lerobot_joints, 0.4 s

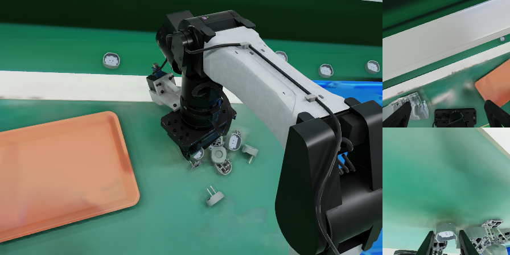R joints 37 124 91 -76 5 -14, 271 -125 20, -21 -26 -94, 78 -63 0, 34. L joints 22 62 90 -92 11 20, 189 353 302, 47 -1 -88, 0 -100 1, 95. Camera 0 1 705, 40 -15 -90, 25 -93 26
{"right_j1.pos": 36.7, "right_j2.pos": 124.4, "right_j3.pos": 90.9, "right_j4.pos": -75.6, "right_j5.pos": 5.0, "right_j6.pos": -13.8, "right_grip.pos": 36, "left_j1.pos": 22.1, "left_j2.pos": 62.3, "left_j3.pos": 90.1, "left_j4.pos": -91.9, "left_j5.pos": 10.8, "left_j6.pos": 19.6, "left_grip.pos": 100}

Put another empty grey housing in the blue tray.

{"right_j1.pos": 36.5, "right_j2.pos": 124.3, "right_j3.pos": 89.7, "right_j4.pos": -74.5, "right_j5.pos": 5.1, "right_j6.pos": -13.8, "right_grip.pos": 35, "left_j1.pos": 22.1, "left_j2.pos": 62.3, "left_j3.pos": 90.1, "left_j4.pos": -91.9, "left_j5.pos": 10.8, "left_j6.pos": 19.6, "left_grip.pos": 100}
